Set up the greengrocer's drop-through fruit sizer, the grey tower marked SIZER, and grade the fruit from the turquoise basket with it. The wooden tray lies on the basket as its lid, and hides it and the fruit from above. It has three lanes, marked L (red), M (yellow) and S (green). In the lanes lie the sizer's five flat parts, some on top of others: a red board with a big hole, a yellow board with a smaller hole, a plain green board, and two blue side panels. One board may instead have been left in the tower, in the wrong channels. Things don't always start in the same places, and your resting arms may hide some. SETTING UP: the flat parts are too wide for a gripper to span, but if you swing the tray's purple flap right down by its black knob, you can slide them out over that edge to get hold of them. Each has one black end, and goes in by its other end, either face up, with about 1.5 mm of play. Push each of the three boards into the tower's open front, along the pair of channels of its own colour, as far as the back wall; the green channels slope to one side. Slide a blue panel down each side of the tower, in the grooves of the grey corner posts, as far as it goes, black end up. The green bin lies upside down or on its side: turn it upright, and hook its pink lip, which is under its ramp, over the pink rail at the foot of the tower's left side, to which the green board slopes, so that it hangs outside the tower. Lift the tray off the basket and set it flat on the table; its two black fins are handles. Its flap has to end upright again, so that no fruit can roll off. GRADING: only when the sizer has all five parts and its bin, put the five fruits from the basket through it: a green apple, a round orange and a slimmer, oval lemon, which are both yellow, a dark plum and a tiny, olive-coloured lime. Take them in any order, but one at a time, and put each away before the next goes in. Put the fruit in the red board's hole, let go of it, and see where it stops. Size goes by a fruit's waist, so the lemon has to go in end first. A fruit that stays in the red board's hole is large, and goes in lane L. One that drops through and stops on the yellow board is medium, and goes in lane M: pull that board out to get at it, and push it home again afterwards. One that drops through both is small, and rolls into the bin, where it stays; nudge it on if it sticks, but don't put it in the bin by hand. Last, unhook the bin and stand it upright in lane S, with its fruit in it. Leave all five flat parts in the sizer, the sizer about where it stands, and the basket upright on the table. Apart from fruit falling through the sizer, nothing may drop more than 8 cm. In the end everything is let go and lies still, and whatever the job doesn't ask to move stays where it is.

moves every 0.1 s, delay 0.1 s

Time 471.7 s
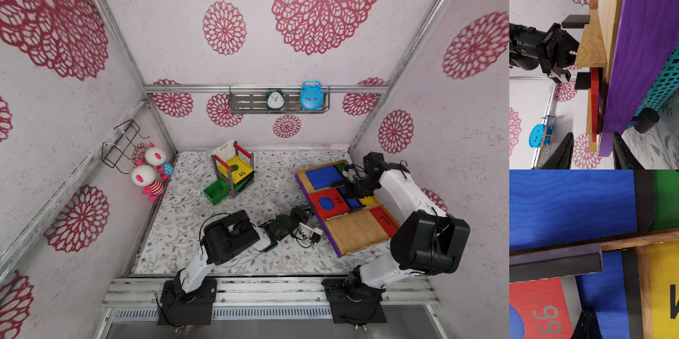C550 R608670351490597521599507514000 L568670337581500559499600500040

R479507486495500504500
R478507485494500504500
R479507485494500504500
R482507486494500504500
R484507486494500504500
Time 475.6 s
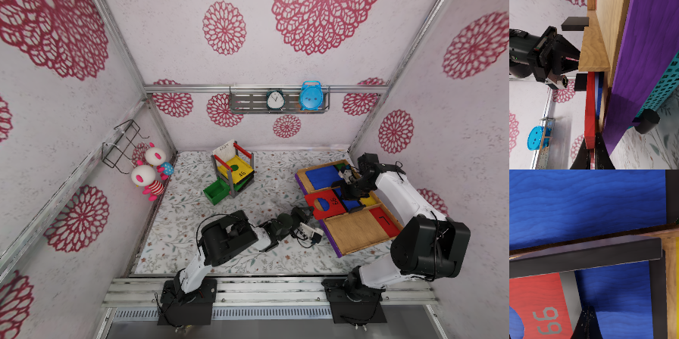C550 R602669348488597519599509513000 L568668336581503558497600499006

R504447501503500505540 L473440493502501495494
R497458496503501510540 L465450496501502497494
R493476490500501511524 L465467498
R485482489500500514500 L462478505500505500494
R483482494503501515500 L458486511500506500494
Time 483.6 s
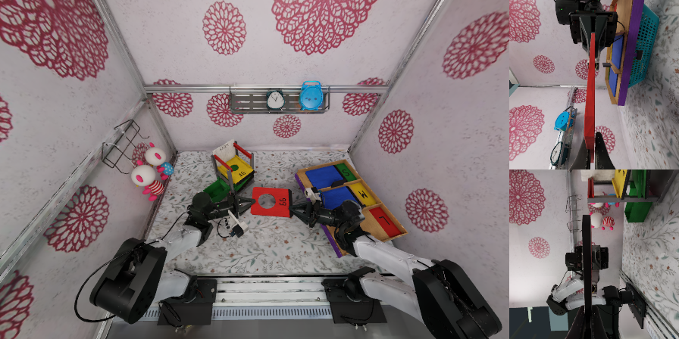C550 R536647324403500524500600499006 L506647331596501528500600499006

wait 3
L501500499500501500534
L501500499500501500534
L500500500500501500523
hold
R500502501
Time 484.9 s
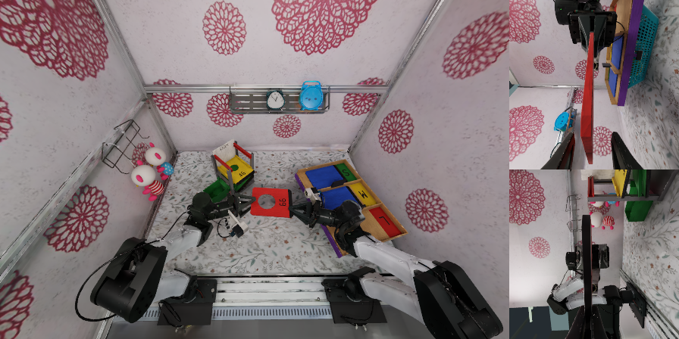C550 R536646323403501523500600499006 L506647331596501528500600499038

R495500506501506500496 L471493483500495500500
R490500511501511500496 L466495478499492500500
R483500518501517500496 L470499482497486501500
R481500525501523501496 L476505489495482501500
R481500532501528501496 L480509495493479501500
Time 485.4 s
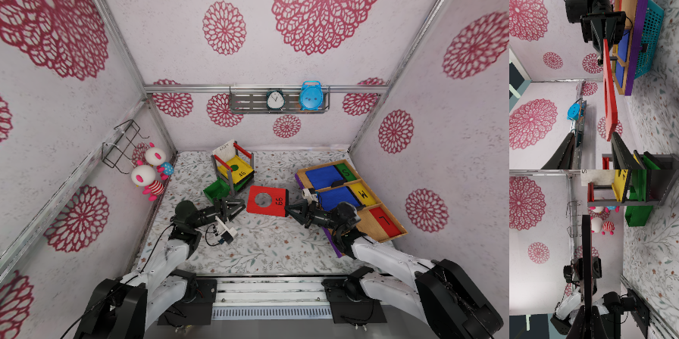C550 R532647324405501530500600499006 L496640325593497537501600506038

R482499537501532501496 L480514501492476501500
R484494540503534501495 L479515504492474501500
R486490541504534502496 L478515505492473501500
R487490541505535502496 L476516505492472501500
R490491538505533502496 L476517506492473501500
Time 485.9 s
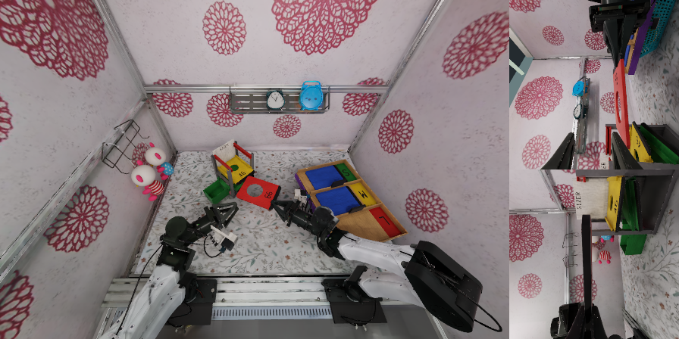C550 R520649333418504558503600496006 L489637321581494559502600507038

R496491529504526503496 L480520508491478502500
R499490525504521503496 L485523510491484503500
R499490521504517503496 L489522510492489503500
R495492518503513503496 L493515506495493502500
R493494514503510502496 L495511503498496502500
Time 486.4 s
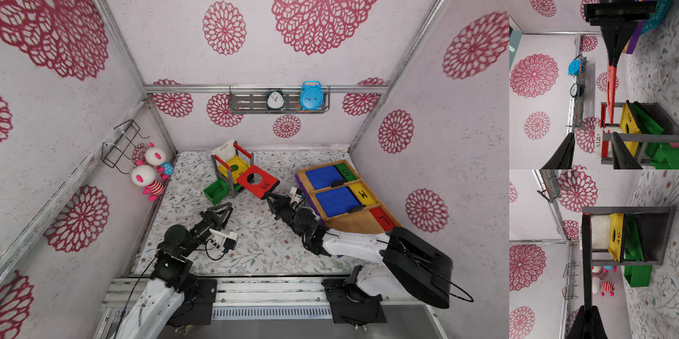C550 R515648342437503577502600498006 L485639322568498573501600502038

R495495511502508502496 L497509501498497502500
R495496510502507502496 L498506500
R494496508502506502496 L499503500
R493498508502505501496
R493498507502505501496
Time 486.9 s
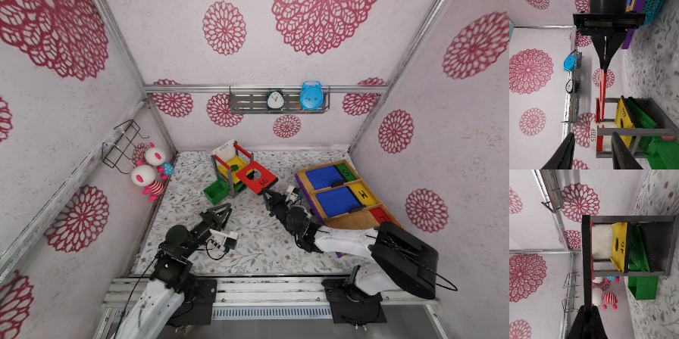C550 R513648346444502583502600499006 L484642323565500576500600500038

R496498505502503501496
R498498503
R499498502
R499498502
R498498502
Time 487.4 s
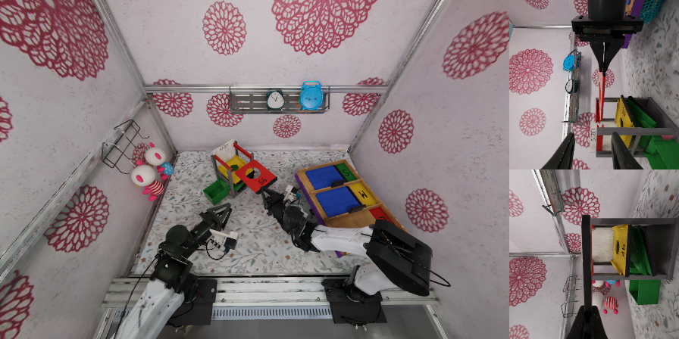C550 R512647347446501584501600499006 L484642323565501576499600500038

R498498501
R499499501
hold
hold
hold
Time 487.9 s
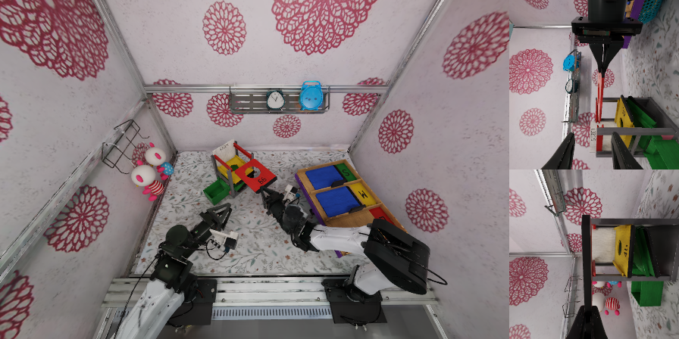C550 R511647348446499584500600501006 L484642323565501576499600500038

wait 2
R498501502
R496501505
R496501505
R496501505499500500496
R496501505
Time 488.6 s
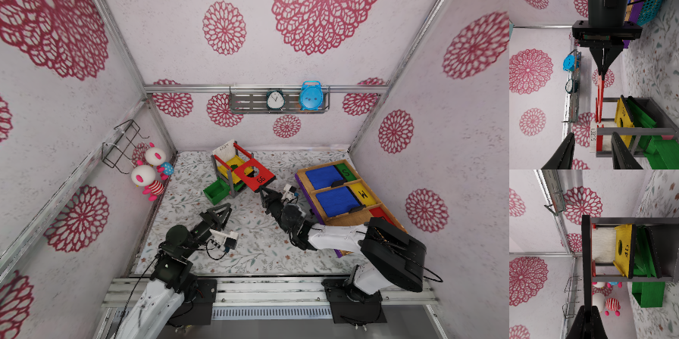C550 R510647349446499584500600501006 L484642323565501576499600500038

R496501505
R497503503
R499504502
R500504501
R500503501
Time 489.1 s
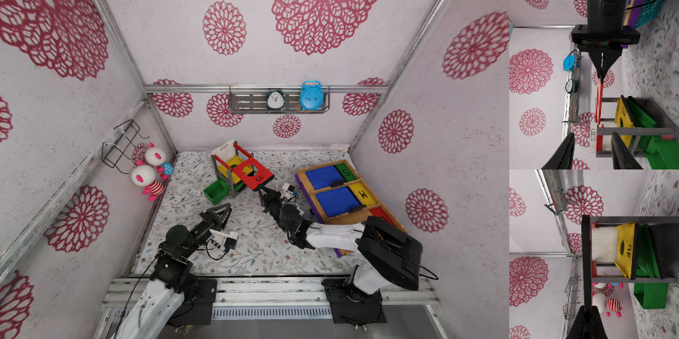C550 R509646350446499584500600501006 L484642323565501576499600500038

R500504501
R500503501
R500503501
R501503501
R501502501
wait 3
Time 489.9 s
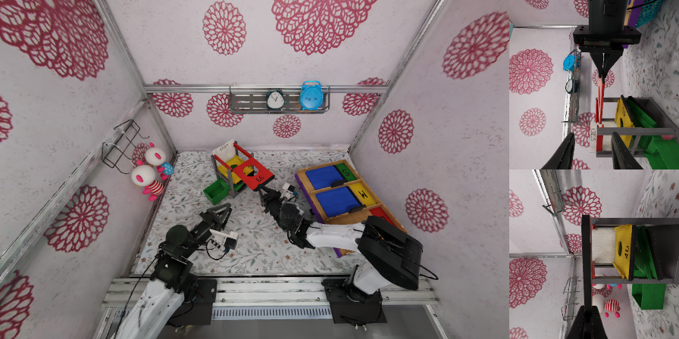C550 R509647350447500585501600500006 L484642323565501576499600500038

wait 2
R499500499
R498500497
R498500498
R498500498
R498500498
R498500498
R497500499500499500496
R497500502
R496500503
R496501504
R496501504500498500496
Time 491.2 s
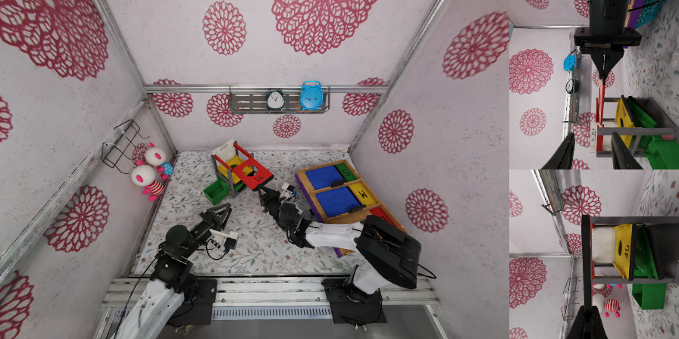C550 R508647350446500584501600500006 L484642323565500576499600500038

R497500505
R496501506
R496502508500498499496
R496502508
R497502509500498499496
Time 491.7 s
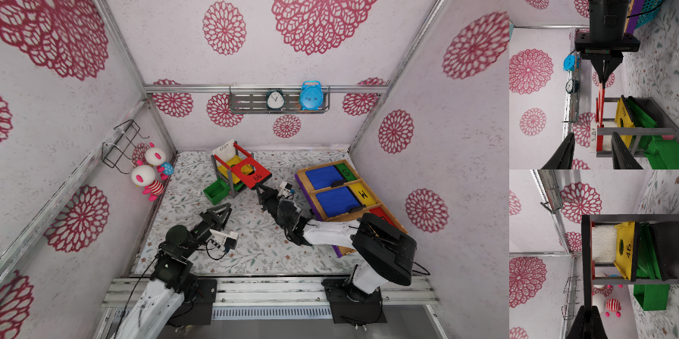C550 R506647352445500584500600500006 L484642323565500576499600500038

R496502508
R496501508
R495501508
R495501508500499499496
R495501509
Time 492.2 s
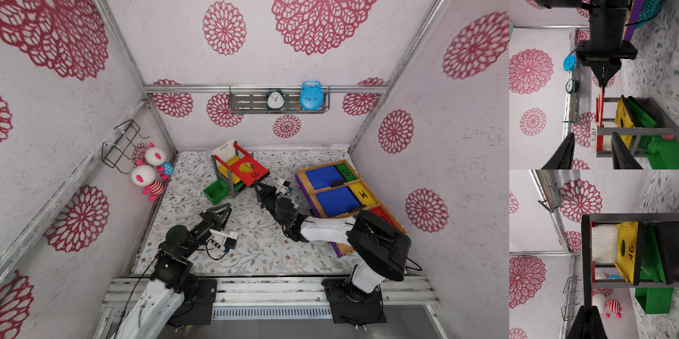C550 R505647355444500583500600500006 L484642323565500576499600500038

R495502509
R496502507
R496501507
R496501507
R495501508500499499496
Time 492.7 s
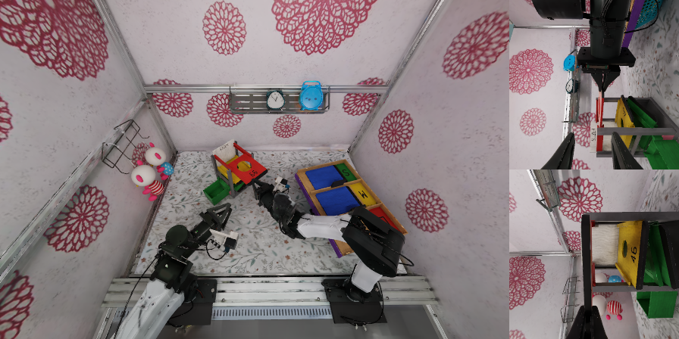C550 R502647357444500583500600500006 L484642323565500576499600500038

R495502508
R495501508
R494501508
R494501508
R496501507
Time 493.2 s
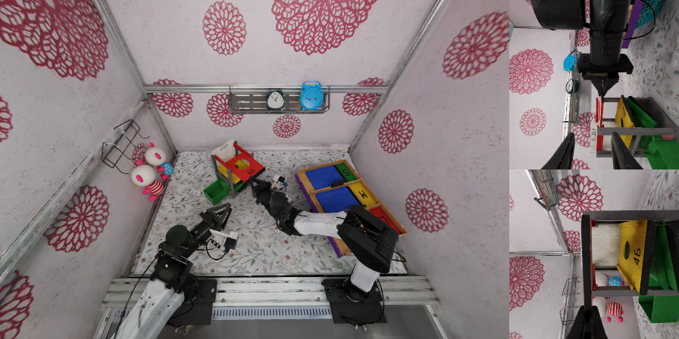C550 R500647360443500582500600500006 L484642323565500576499600500038

R496502506
R496501507
R495501508
R494501508
R494501508
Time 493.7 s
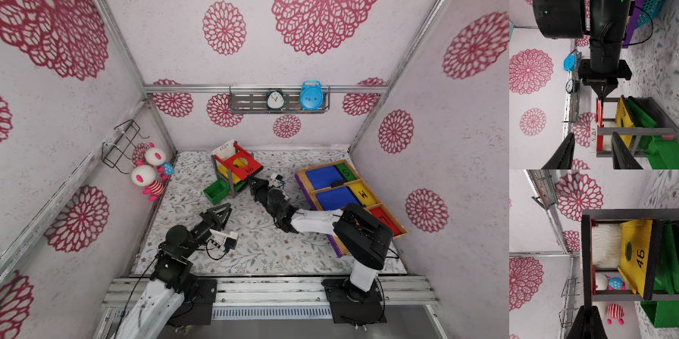C550 R497647362443500582500600500006 L484642323565500576499600500038

R494501508
R494501508
R496502506
R496502506
R495501507
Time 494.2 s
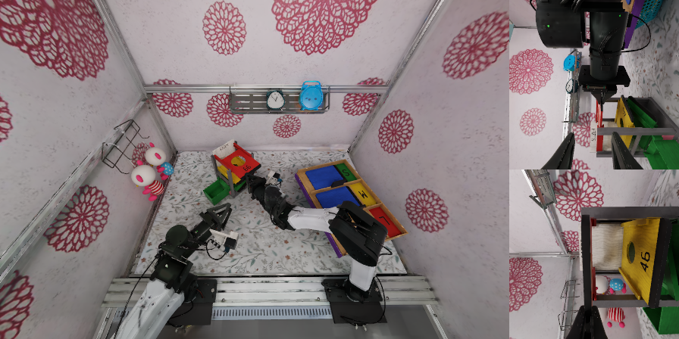C550 R495647365443500582500600500006 L484642323565500576499600500038

R494501508
R494501508
R494501508
R494501508
R494501508
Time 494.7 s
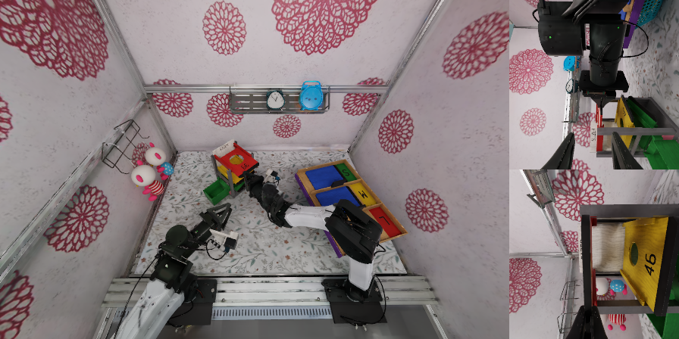C550 R493647367443500582500600500006 L484642323565500576499600500038

R496502506
R495501506
R495501507
R494501508
R494501508
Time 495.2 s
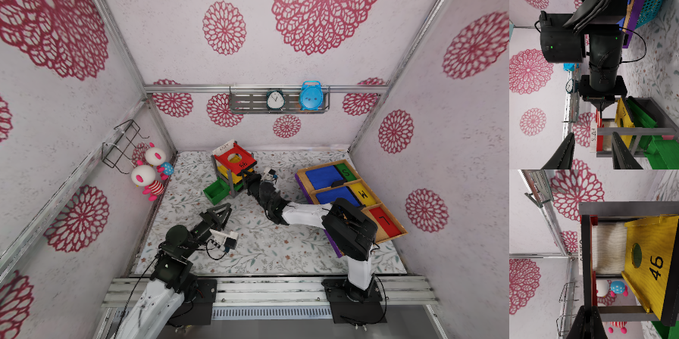C550 R490647370443500582500600500006 L484642323565500576499600500038

R494500507
R494500508
R493500508
R495500506
R497500504
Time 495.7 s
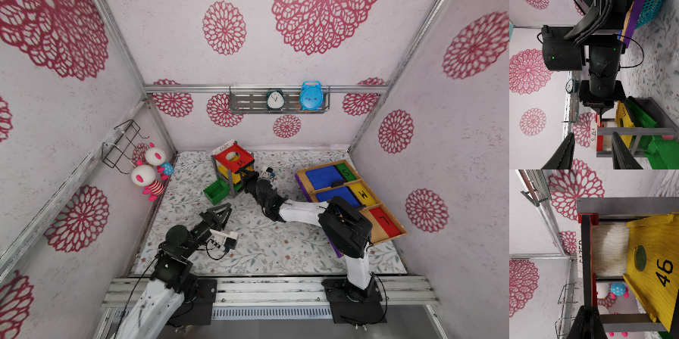C550 R488647372443500582500600500006 L484642323565500576499600500038

R499500502
R499500502
R499500502
R499500502
R499500502
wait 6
R500500500500499500540
R500500500500499500540
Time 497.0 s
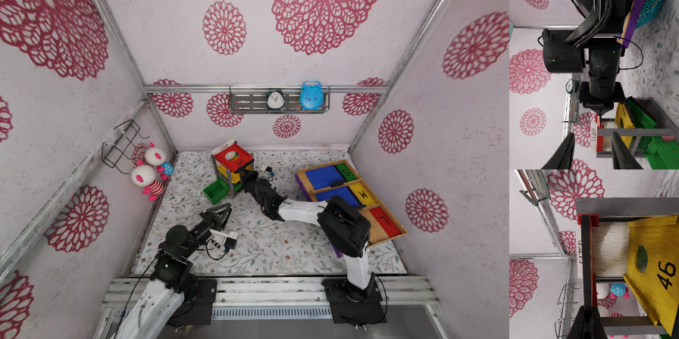C550 R487647373443500582500600500013 L484642323565500576499600500038

R501501500500500500540
R502504500500501499531
R502504500500501499524
R502504500500501499509
R502504500
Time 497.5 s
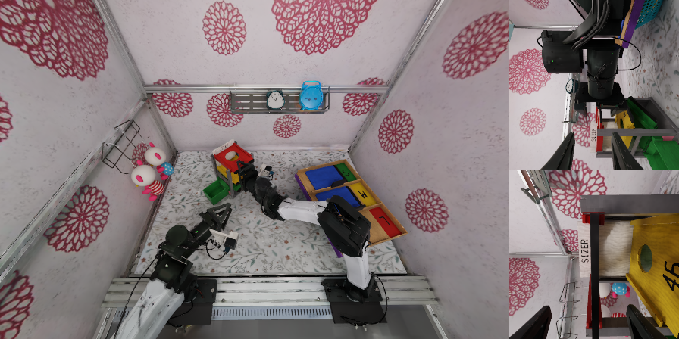C550 R487646373442500581500600500075 L484642323565500576499600500038

R502504499
R501504499
R501504499
R501504499
R503492497500500502500
R505479495502501504500
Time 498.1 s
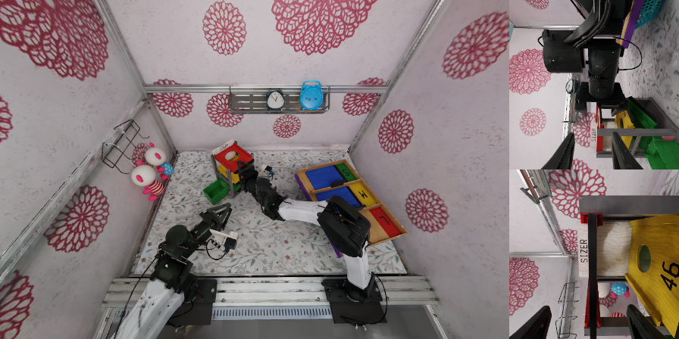C550 R487646373442500581500600501075 L484642323565500576499600500038

R511478489502501504500
R517477483502501504500
R522474477503501504500 L513505501500502500500
R523467474504500506500 L525509502
R527466475504499505500 L535515504500503499500
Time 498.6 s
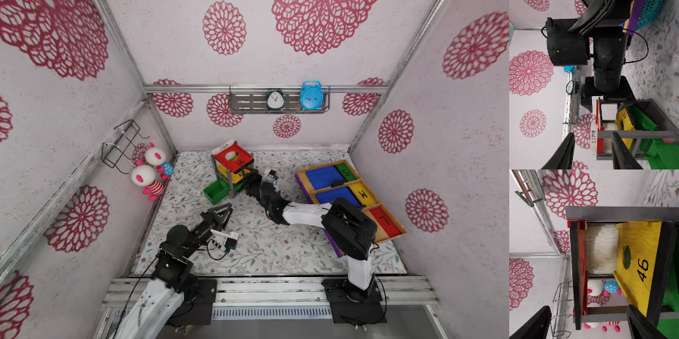C550 R491650370443504582503600498075 L484642322566500575499600500038

R531470477503498502500 L535515507502500499500
R530473479502497501500 L529507510504498497500
R533478486501495496500 L529499510506497495500
R536483491499493492500 L531494509508498494500
R537490493497492489500 L532492507508499493500
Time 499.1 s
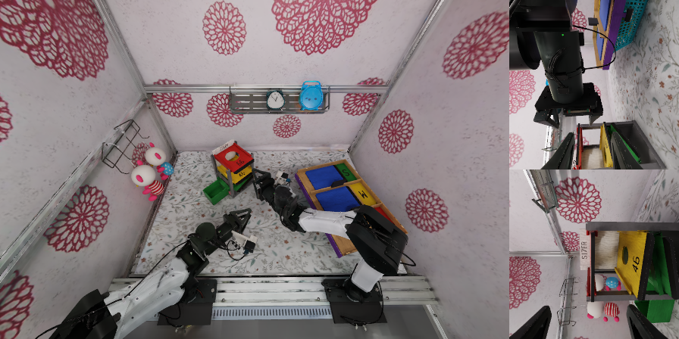C550 R503646362442503581504600499075 L501654323572510569493600493038

R537495492496490487500 L533490508508499492500
R535499489494488485500 L535486509508499491500
R532503487494488484500 L537482510509500491500
R533504486493487484500 L538484509508500491500
R534507484493487483500 L539487509507501491500
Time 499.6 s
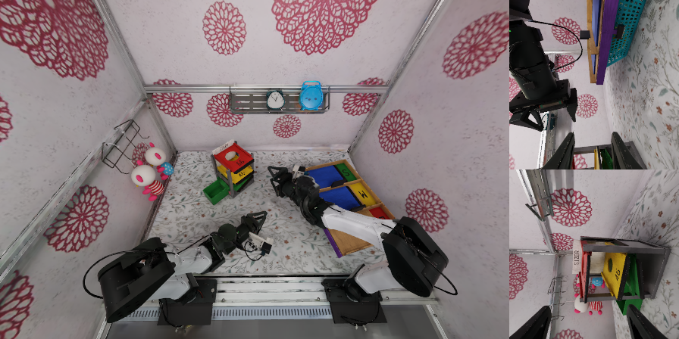C550 R521644363439515578519598495076 L516662325574511566492599494038

R534508485493487484500 L538492507506501493500
R534508484493487484500 L538495507505501493500
R534507483492487484500 L539497507504502494500
R532503483493487485500 L538499507503502495500
R532496484494487485460 L538502506503502496500
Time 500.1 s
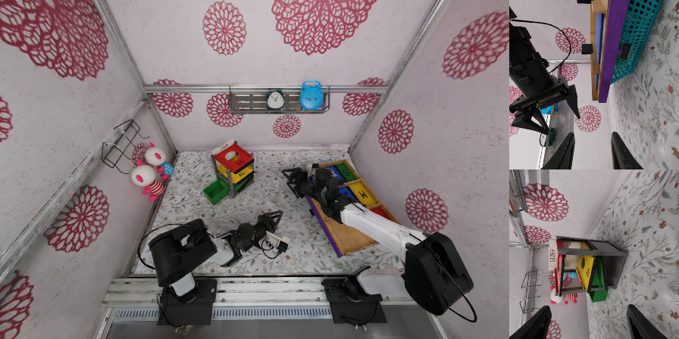C550 R539650362437537568541591489076 L534665327577505563495600498038

R532492484496486486460 L539505505502502496500
R532492483496486486460 L539507505502502497500
R533494482495486486464 L540508506501502498500
R534495481495486486475 L540508507501502498500
R532495482495486486500 L539508508501502498500
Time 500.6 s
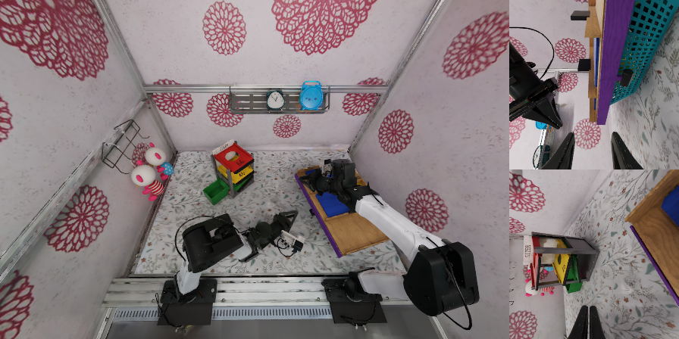C550 R555651362439553559558580488002 L551669329580502560498600499038

R533499482494487486500 L538509513
R533503482492486486500 L537508519
R533505481491487486500 L536506522
R535505481491487486500 L523508515
R535503480491487486500 L511513506498501504500
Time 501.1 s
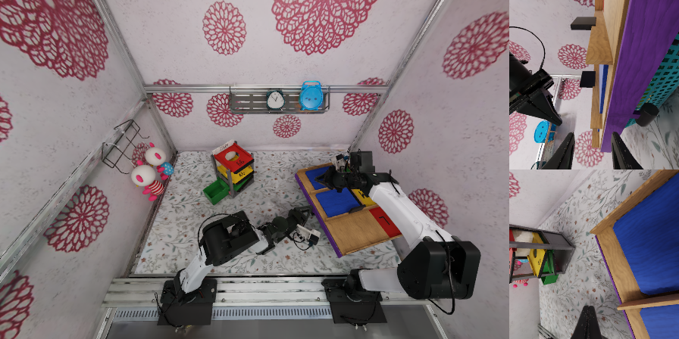C550 R570651361445566551572568490000 L565668335581497559502600502038

R532502481492487487500 L502515502498501504500
R534502481492488487500 L501513502498500504500
R536502480492488486500 L501512502498500503500
R535502481492489486500 L501511502499500503500
R536501481492489485500 L501509502
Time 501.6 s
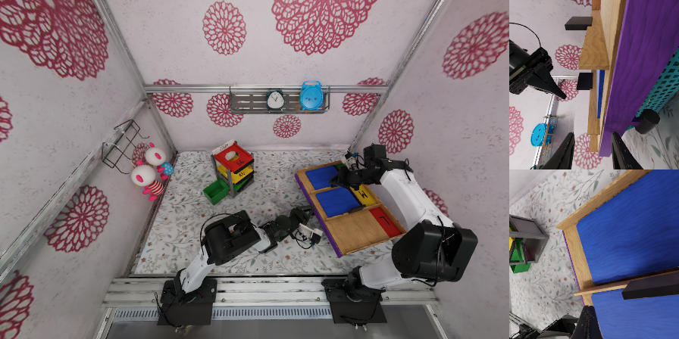C550 R586654360453579540584553495000 L568669336581499559501600501038

R537502481491489485500 L501505502
R535501482491490486500
R538501482491490485500 L501496501
R539501481490490485500 L500497501
R536500482491491486500 L500498501
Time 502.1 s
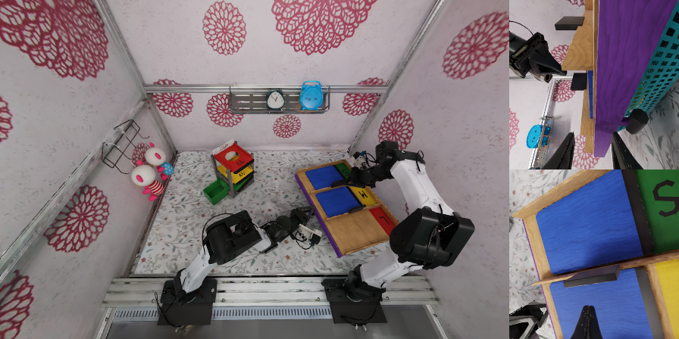C550 R602656358465589530593536501000 L568672336581501559499600500038

R537501482491491486500
R536503481490491486500
R535502483491491486500
R523500484492493491500
R511505485494495495500
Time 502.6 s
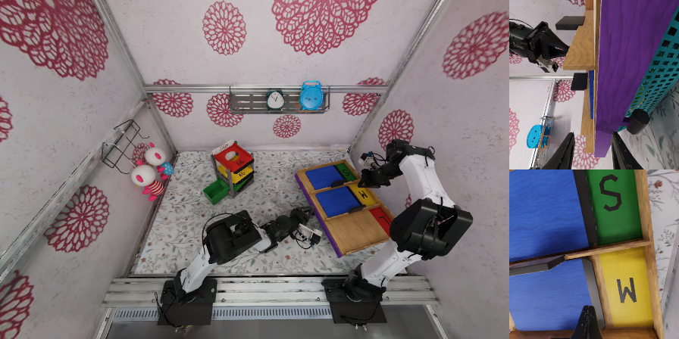C550 R620659357482596521598516510000 L568672337581501559499600500038

R503509488495497498500
R500513488496499499500
R500514489496500500500
R500510491
R500505493
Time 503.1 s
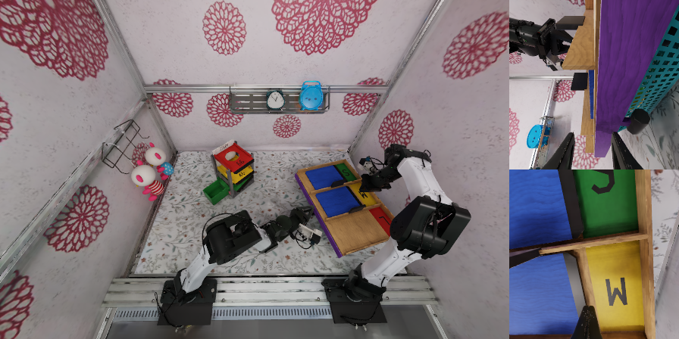C550 R623665355485598516598513513000 L568672337581501559499600500038

R500504493499500500500
R499503493
R499503492
R499502492
R498500491
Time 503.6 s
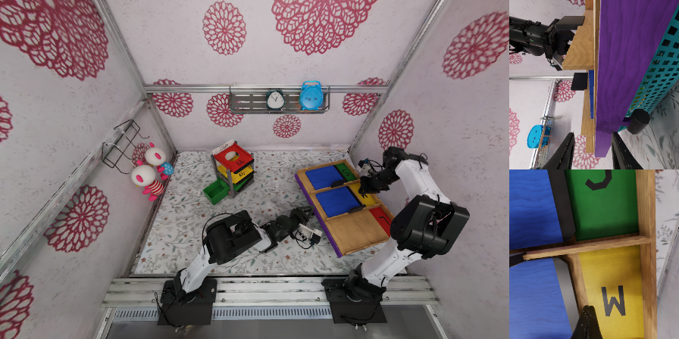C550 R624669355486598516598511514000 L568672337581501559499600500038

R498497492
R497495492
R496495491
R496495491497501501500
R496495490497501501500
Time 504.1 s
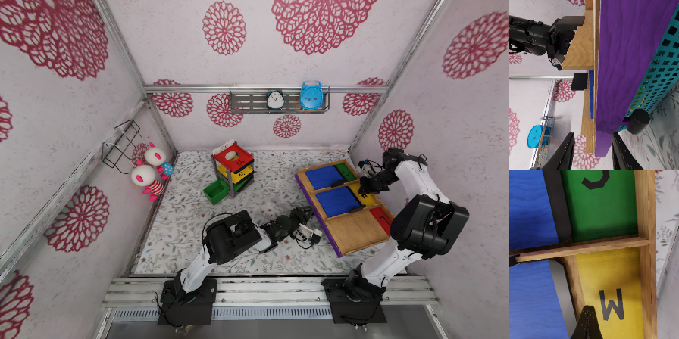C550 R624670356487598517598511514000 L568672337581501559499600500038

R496495491
R497495493
R498495495
R499495497
R499495499
R500495500
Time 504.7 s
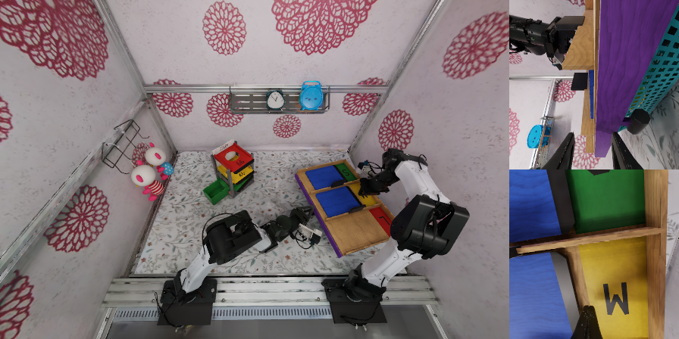C550 R624669354486598514598512514000 L568672337581501559499600500038

R500497501
hold
hold
hold
R501505501
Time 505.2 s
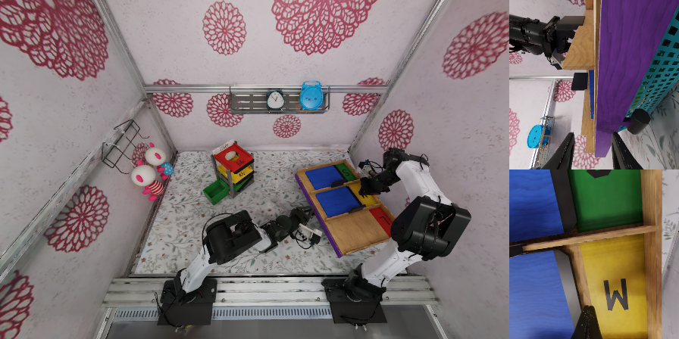C550 R624668353486598515598512513000 L568672337581501559499600500038

R501510502
R501515501
R501518501501499500500
R501513502
R502508503
R502505503
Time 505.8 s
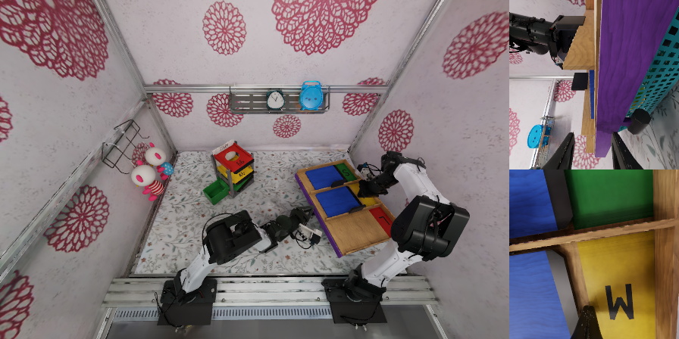C550 R623672353486598514598512513000 L568672337581501559499600500038

R502505503
R496505501
R491505500
R486505498
R482505496
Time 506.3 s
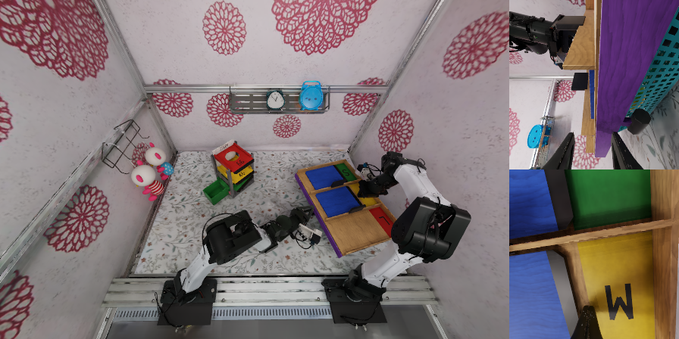C550 R623672353487598517599511513000 L568672337581501559499600500038

R476506494
R473506494
R471506492497500502500
R471506491497500503500
R472506491497500503500
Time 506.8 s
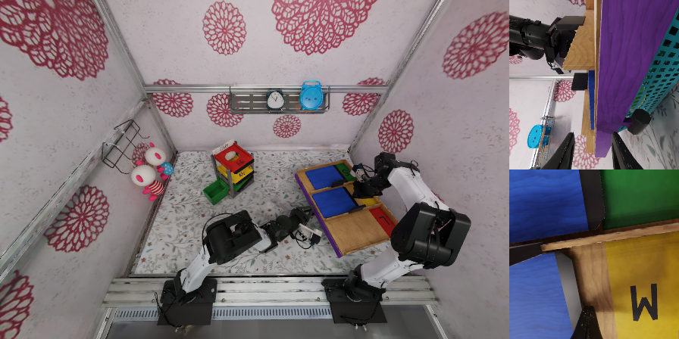C550 R617672352489598519599509514000 L568672337581501559499600500038

R475506491497500503500
R477506492497500503500
R482506493497500503500
R484506494497500503500
R484506493496500503500
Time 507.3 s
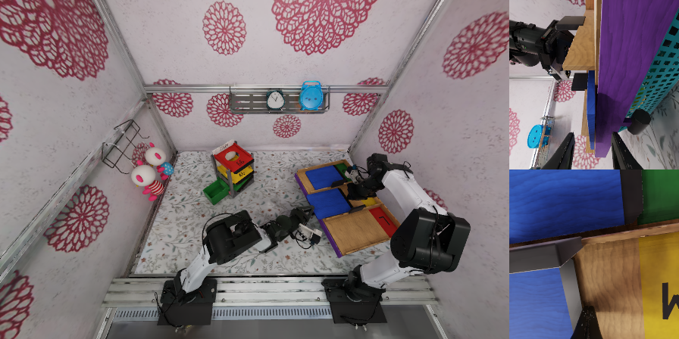C550 R611672350489598519599509513000 L568672337581501559499600500038

R482506493496500503500
R481506492496499503500
R482506492497499503500
R485507492497499503500
R488506493497499503500
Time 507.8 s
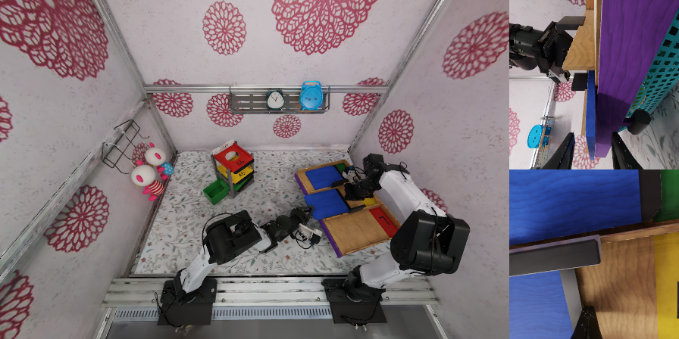C550 R608672349489598519599509513000 L568672337581501559499600500038

R490506495496499503500
R490507495496499503500
R490506495496499503500
R490506495496499503500
R491506495497498503500
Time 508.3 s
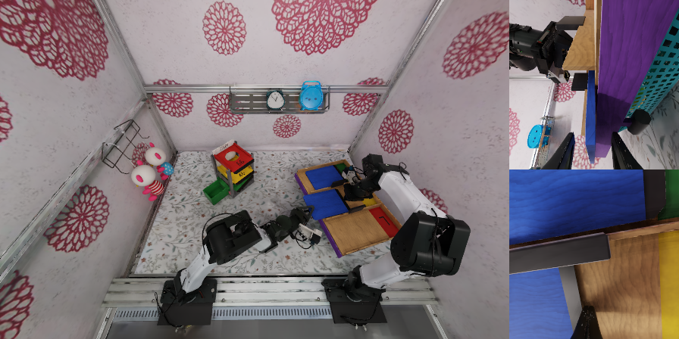C550 R607672349489598519599509512000 L568672337581501559499600500038

R493506496497499503500
R494506496497499503500
R494506496497499503500
R494506496497499503500
R495506496497499502500 L500500500500500500461
R495506496497499502500 L500500500499500500461
R495506496497499502500 L500500500499500500483
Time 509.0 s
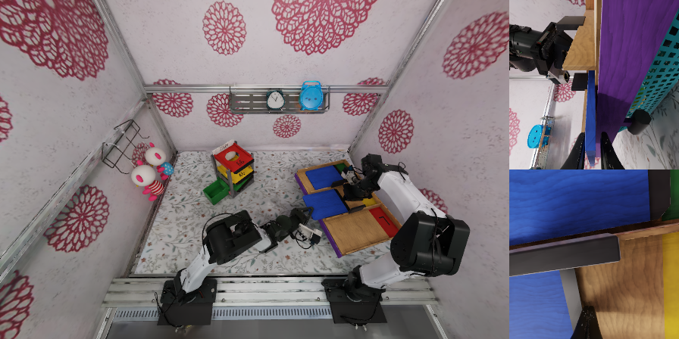C550 R606672349489598519599509513000 L568672337581501559499600500017

R495506496497499502500 L500500500500500500494
R495506496497499502500 L500500500500500500494
R495506496497499502500 L500500500500500500494
R495506496497499502500
R495506496497499502500
R495506496497499502500
R495506496497499502500
R495506496497499502500
R495506496497499502500
R495506496497499502500
R495506496497499502500
R501494498499499501500 L495480497500500499494
R507482501500500500500 L490459494501500498494
R509461500 L485448491
R513441503502501500500 L483440489501500497494
R504447501506504504540 L475448492
